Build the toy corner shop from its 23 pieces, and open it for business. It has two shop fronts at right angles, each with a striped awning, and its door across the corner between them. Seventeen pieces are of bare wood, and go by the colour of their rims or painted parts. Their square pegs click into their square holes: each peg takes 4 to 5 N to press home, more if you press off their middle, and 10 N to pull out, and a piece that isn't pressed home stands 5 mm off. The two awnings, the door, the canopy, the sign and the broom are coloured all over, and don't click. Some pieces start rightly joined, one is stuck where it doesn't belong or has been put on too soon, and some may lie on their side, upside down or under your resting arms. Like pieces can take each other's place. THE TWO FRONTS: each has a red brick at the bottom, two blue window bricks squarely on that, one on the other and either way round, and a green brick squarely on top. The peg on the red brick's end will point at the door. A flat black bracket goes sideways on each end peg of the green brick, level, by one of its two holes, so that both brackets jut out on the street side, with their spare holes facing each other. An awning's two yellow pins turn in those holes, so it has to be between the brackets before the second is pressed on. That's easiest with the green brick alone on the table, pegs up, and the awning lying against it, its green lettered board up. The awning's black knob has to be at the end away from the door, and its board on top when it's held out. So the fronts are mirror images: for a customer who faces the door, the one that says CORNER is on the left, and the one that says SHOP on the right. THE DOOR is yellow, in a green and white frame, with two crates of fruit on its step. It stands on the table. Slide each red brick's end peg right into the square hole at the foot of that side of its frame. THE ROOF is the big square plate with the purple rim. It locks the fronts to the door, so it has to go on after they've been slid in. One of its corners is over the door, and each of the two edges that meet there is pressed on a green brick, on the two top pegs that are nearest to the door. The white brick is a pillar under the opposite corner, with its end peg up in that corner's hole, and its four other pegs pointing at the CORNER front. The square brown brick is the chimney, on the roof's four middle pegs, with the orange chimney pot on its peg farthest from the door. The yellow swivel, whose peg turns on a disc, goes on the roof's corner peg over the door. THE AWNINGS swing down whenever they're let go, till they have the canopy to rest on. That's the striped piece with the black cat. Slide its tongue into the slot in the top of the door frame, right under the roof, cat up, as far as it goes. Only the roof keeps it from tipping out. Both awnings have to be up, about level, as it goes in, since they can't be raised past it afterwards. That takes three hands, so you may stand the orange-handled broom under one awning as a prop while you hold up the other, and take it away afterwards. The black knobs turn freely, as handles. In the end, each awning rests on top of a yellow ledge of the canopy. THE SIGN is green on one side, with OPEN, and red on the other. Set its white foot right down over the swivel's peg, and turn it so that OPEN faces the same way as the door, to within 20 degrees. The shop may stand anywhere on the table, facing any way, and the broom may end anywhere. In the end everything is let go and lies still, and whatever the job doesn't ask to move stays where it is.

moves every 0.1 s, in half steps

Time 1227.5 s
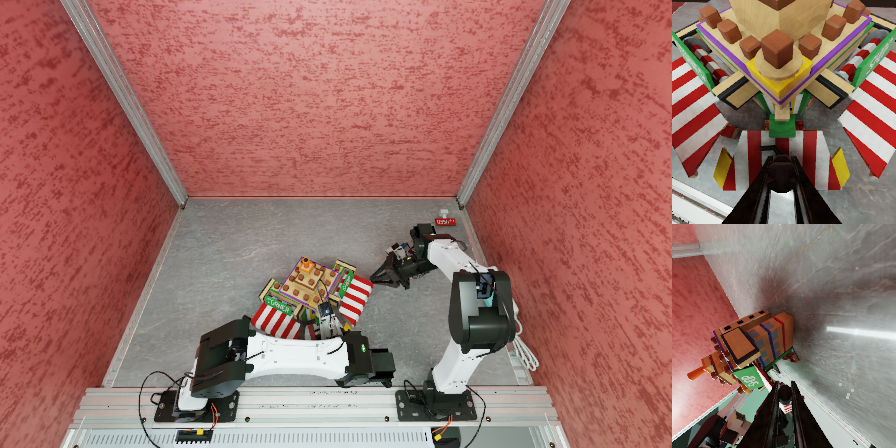C550 R530698359421561499558575470012 L495700320473570566594505534020

R497470503506500502490 L500484500499502492490
R497470503506500502490 L500486500499500492490
R499470504507502504490 L500484500501500490490
R499470504507502504490 L500486500501500490490
R497470503506500502490 L500486500501500490490
R497470503506500502490 L500486500499500492490
R497470503506502502490 L500484500499500492490
R499470504507502504490 L500484500499500492490
R499470504507502504490 L500484497499500492490
R497470503506500502490 L500484497499502492490
R497470503507500504490 L500484497499502492490
R497470503507502504490 L500484497499500492490
R497470503507502504490 L500486497499500492490
R497470503507500504490 L500486497499500492490
R497470503506500502490 L500486497499500492490
R497470503506500502490 L500484497499500492490
R497470503507502504490 L500484497499500492490
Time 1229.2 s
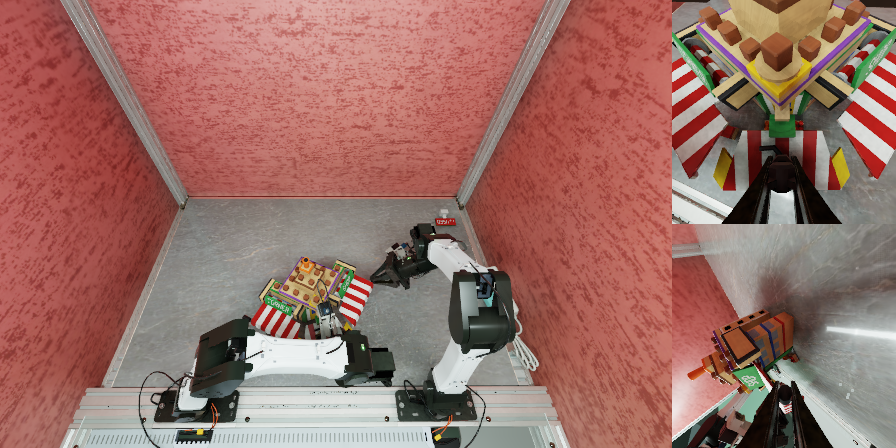C550 R530698359421561499559575470012 L495699320473570566594504534019

R499470504507502504490 L500486497499500492490
R497470503506502502490 L500490497501500493490
R497472503506500502490 L500492497499500494490
R497472503506500502490 L500492497499502494490
R499470504507502504490 L500492497499502494490
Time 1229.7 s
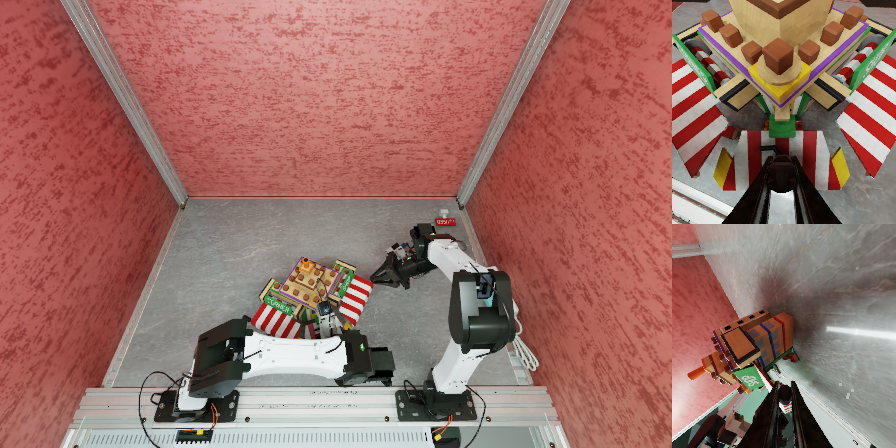C550 R530698359421561499559575470012 L495699320474570566594504534019

R499470504507502504490 L500492497499500494490
R497472503506500502490 L501492498499500494490
R497472503506500502490 L501492498499500494490
R497470503507502504490 L501492498499500494490
R499470504507502504490 L501492498499500494490
R497472503506502502490 L501492498499500494490
R497472503506502502490 L501492498499500494490
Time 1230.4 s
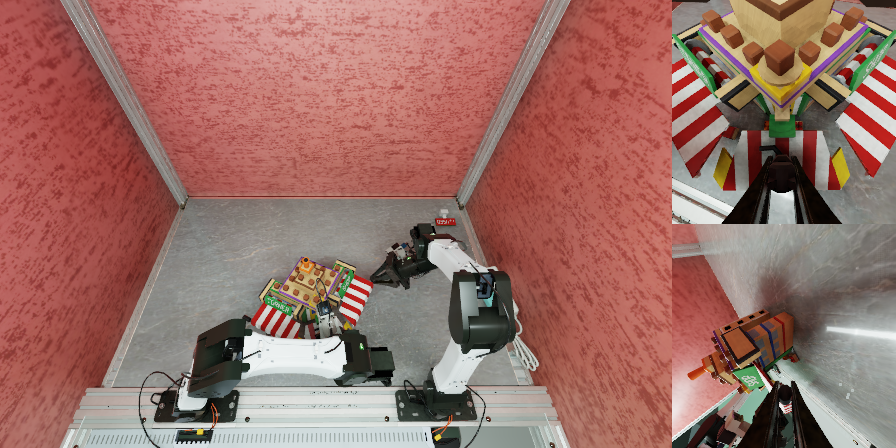C550 R530698359421561499559575470012 L495698320474570566594503534019

R497472503506500502490 L501494498
R500472503507502504490
R499470504507502504490
R497470503506500502490
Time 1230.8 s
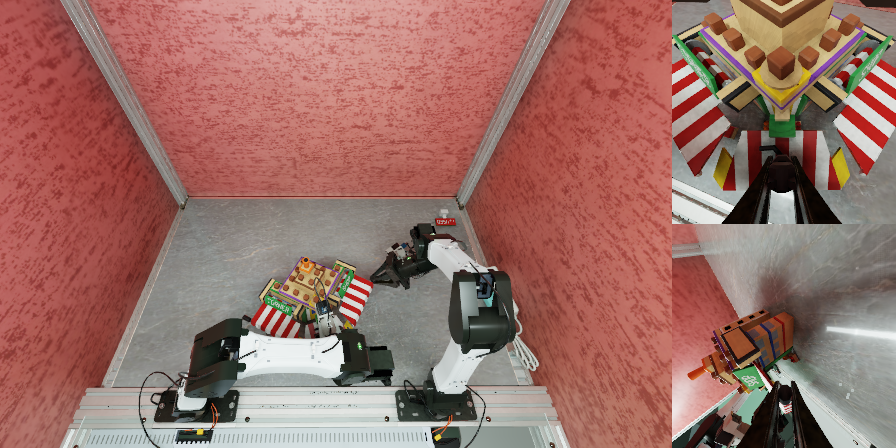C550 R530698359421561499559575470012 L496697320475571566594501534019

R497472503506500502490
R497470503507500504490
R499470504507502504490
R497472503506502502490
R497472503506500502490
R497470503507500504490
R499472504506502502490
R497472503506502502490
R497470503507500504490
R497472503507500504490
R497472503506502502490
R497472503506502502490
R497472503506502502490
R499472504507502504490 L499500502
R500472503507502504490 L499500504
R497474503506500502490 L498500506
R497478503 L498498509500502497490
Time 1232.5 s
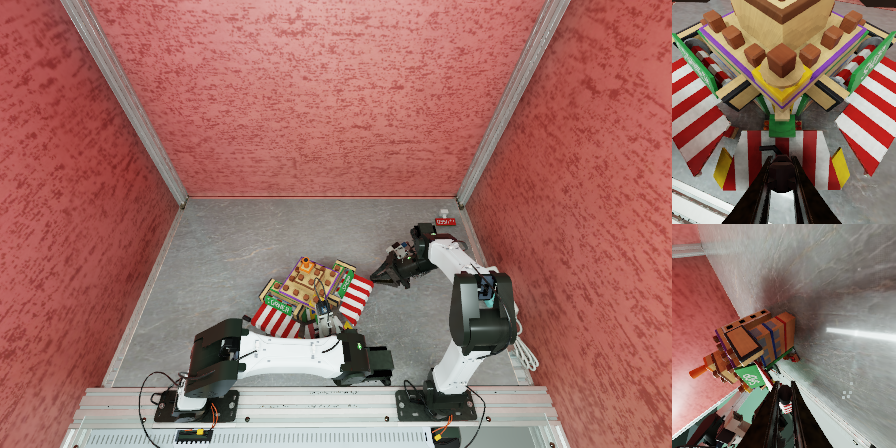C550 R530697359421561500559576471012 L495698320475571566594502534019

R497478503 L497498510
R497478503 L498494512
R497480503 L501494511
R497480503 L501496511
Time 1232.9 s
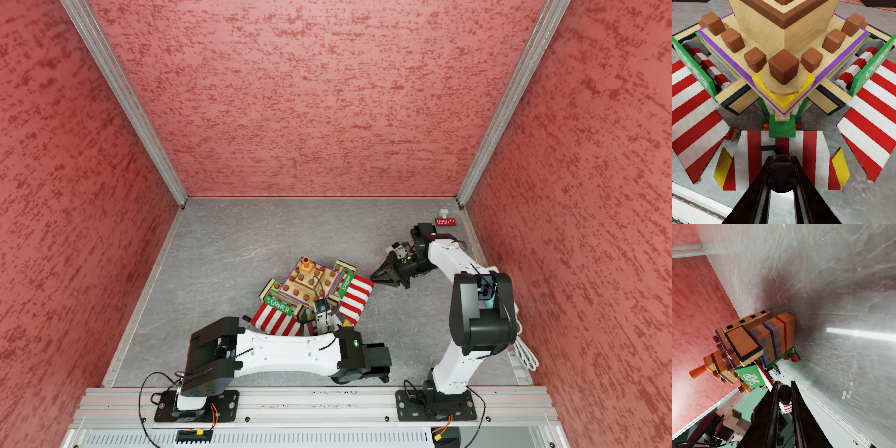C550 R530697359421561500559576471012 L495698321476571566594501533020

R497480503 L498498512
R497480503 L498496512
R497480503 L498496512
R500480503 L498494514
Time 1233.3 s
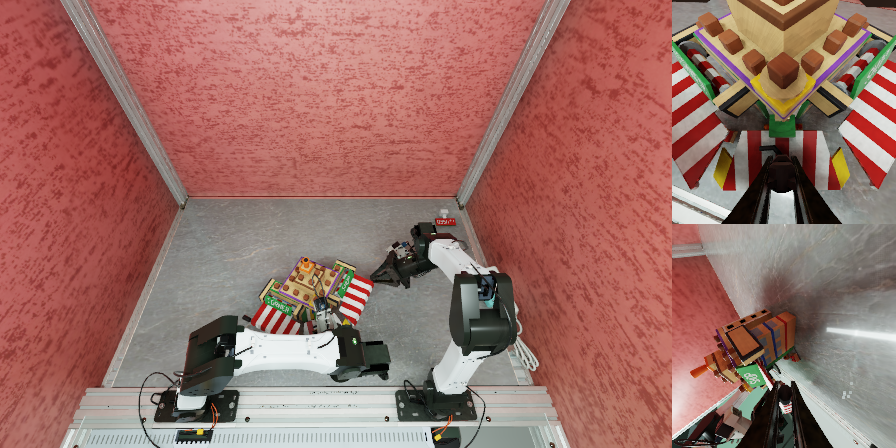C550 R530696359421561500559576471012 L495698322476572566594501533020

R500482503 L498496512
R499488502 L498496512
R499494502 L498496512
R499496502 L498496512
R499496502 L498496512
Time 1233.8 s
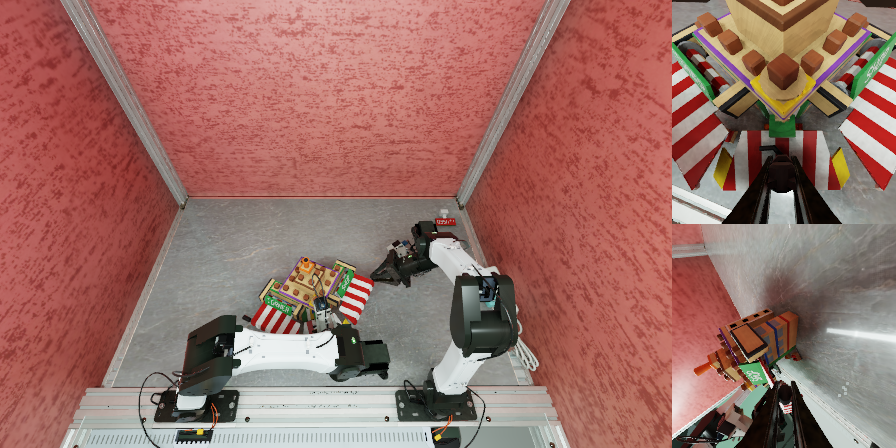C550 R530695359421561500559576472012 L494698322477572565595501532020

R499496502 L498496512
R499496502 L499496510
R499496502 L499498510
R499496502 L499498510
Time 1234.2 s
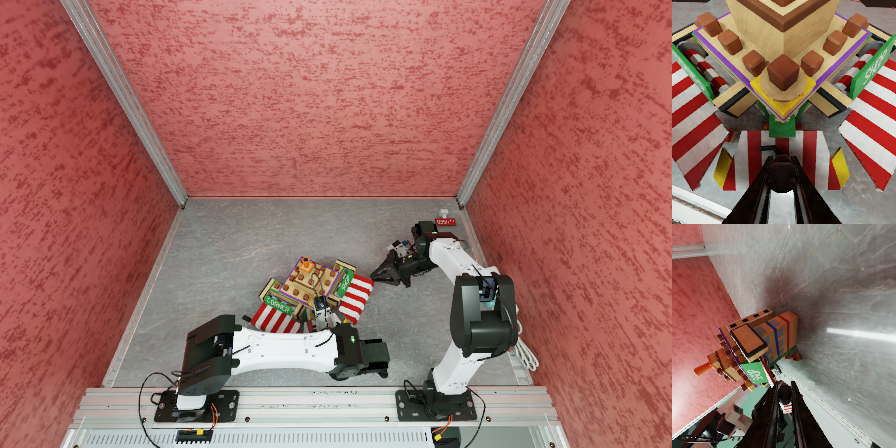C550 R530695359421561501558576471012 L494698322477573565595501533020

R499496502 L499498510
R499496502 L499498510
L499498510
L501498508
L501498506
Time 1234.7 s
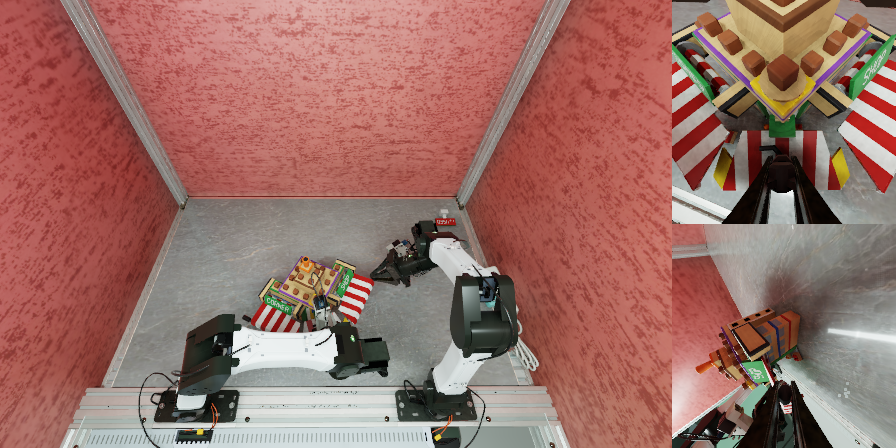C550 R529694359420560501558577472012 L494698323477573565595501533020

L501498506
L501498506
L501498506
L501498506
L501498506
L501498506
L501498506
hold
L502504488
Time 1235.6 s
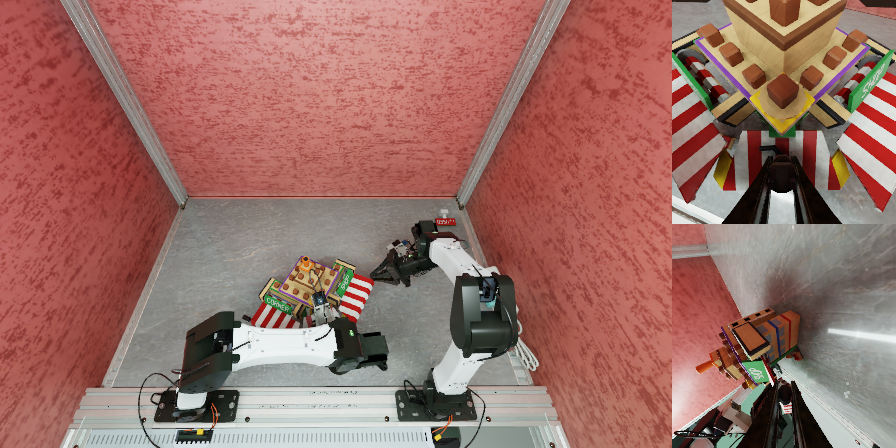C550 R529694359420560501558577472012 L494697326476571566594499535020

L503504484
L502502486
L501502490
L499504494
L498504496
L498502499
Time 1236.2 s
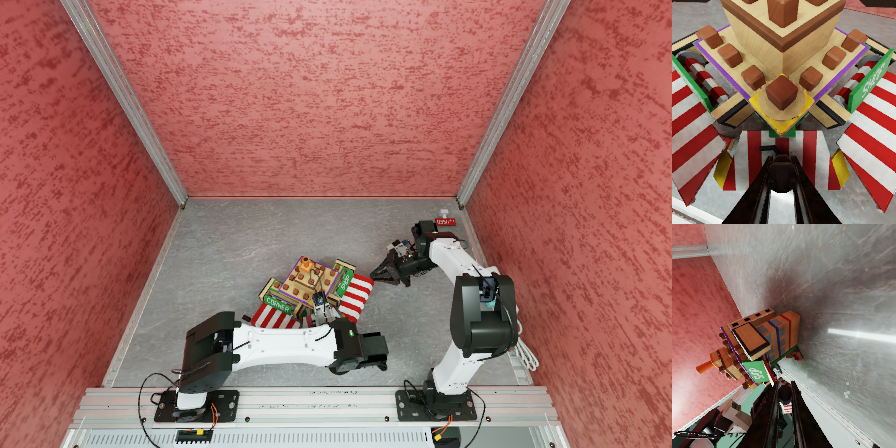C550 R529694359420560501558577472012 L494697326476571567594500534020

L497502500
L497502503
L497502503
L497502500
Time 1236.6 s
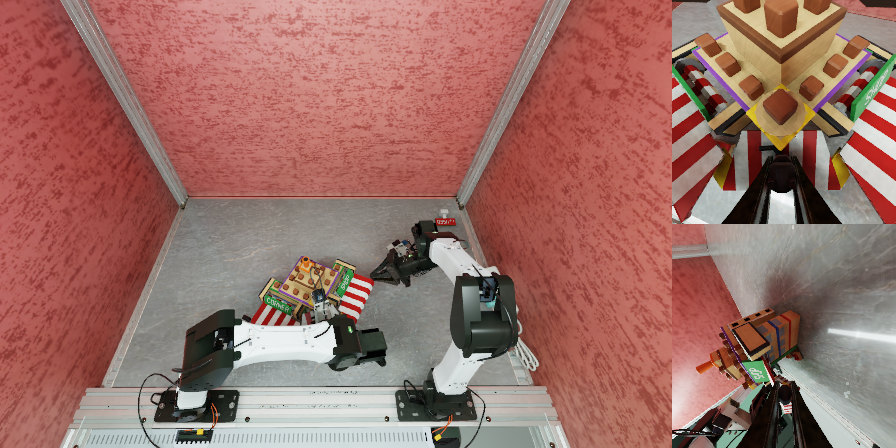C550 R529694359420560501558577472012 L493698328475570567594501534020

L499500494
L503500490494502498490
L503500487494500498490
L503500487494500498490
L503500487493500496490
L503500487493500496490
L503500487494500498490
L503500487494500498490
L503500487493500496490
L503500487493500496490
L503500487493500496490
L503500487494500498490
L503500487494500498490
L501500493494500498490
L498500499494500498490
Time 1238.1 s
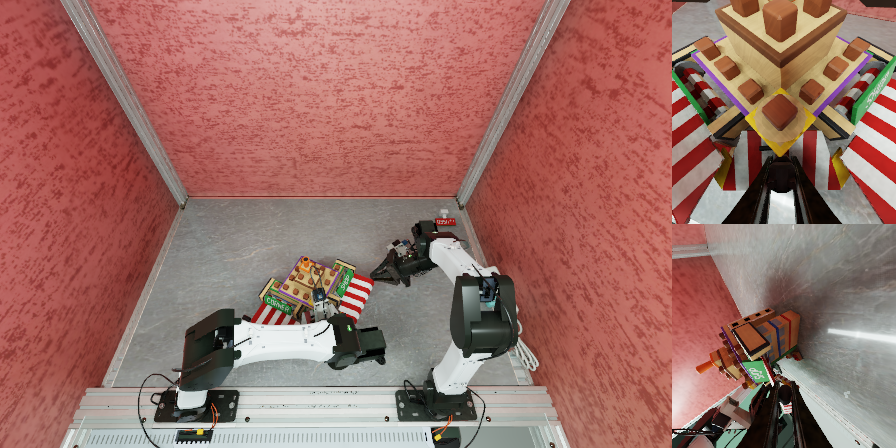C550 R529694359420560501558577472012 L493698329475569568594501533020

L498500499494500498519
L500500497495500496519
L500500497495500496515
L504500493495502496500
